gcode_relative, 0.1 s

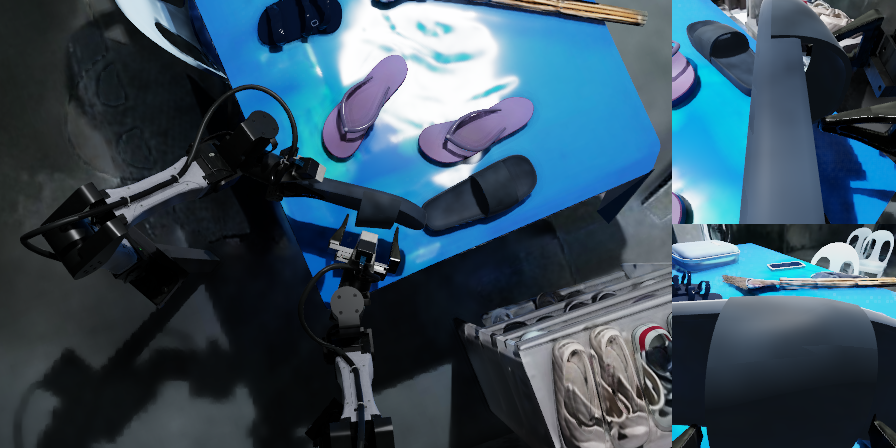R 366 -24 145, 90 39 -22, 40 -91 4, 91. L 358 97 147, 30 -85 -44, -91 -39 15, 22. Camera 264 -24 1331, 5 5 -100, 64 -77 0

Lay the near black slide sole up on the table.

T1 G91 G1 X-12.7 Y-6.4 Z-1.3 A-0.4 B0.2 C-0.1 S91.8
T2 G91 G1 X0.6 Y0.7 Z0.0 A0.3 B-0.6 C0.0 S0.0
